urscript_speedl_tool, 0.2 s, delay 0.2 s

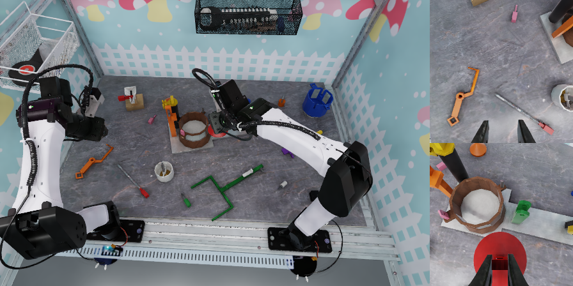R 20 637 521, -29 75 59, 90 0 43, 16. L -347 616 454, 10 87 48, 98 -1 -19, 27. Camera 845, 1 83 56, 100 -1 0

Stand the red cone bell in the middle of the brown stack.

speedl(in_tool([0.013, -0.094, 0.001, -0.12, -0.02, 0.12]), a=5) # right
rq_move(255) # right
speedl(in_tool([0.000, 0.000, 0.000, 0.00, 0.00, 0.00]), a=5) # left
rq_move(177) # left
